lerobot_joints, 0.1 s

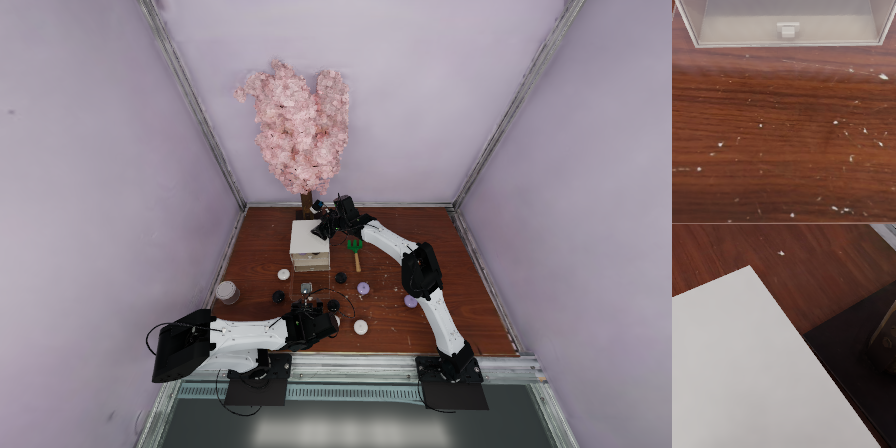R joints 37 137 121 -21 -21 -15, 479 137 160, 38 74 -56, 89 -46 1, 70. L joints -71 68 25 -27 -52 -64, 189 158 76, 81 6 -58, 6 -100 -2, 54. Camera -116 50 876, 64 2 -77, 1 -100 -1
{"right_j1.pos": 37.4, "right_j2.pos": 136.6, "right_j3.pos": 120.7, "right_j4.pos": -20.6, "right_j5.pos": -20.6, "right_j6.pos": -15.4, "right_grip.pos": 80, "left_j1.pos": -71.4, "left_j2.pos": 68.3, "left_j3.pos": 24.9, "left_j4.pos": -26.8, "left_j5.pos": -51.6, "left_j6.pos": -63.8, "left_grip.pos": 62}

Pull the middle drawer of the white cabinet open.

{"right_j1.pos": 37.0, "right_j2.pos": 132.6, "right_j3.pos": 122.1, "right_j4.pos": -27.2, "right_j5.pos": -21.1, "right_j6.pos": -16.2, "right_grip.pos": 81, "left_j1.pos": -73.5, "left_j2.pos": 67.8, "left_j3.pos": 30.4, "left_j4.pos": -41.8, "left_j5.pos": -49.4, "left_j6.pos": -76.2, "left_grip.pos": 64}
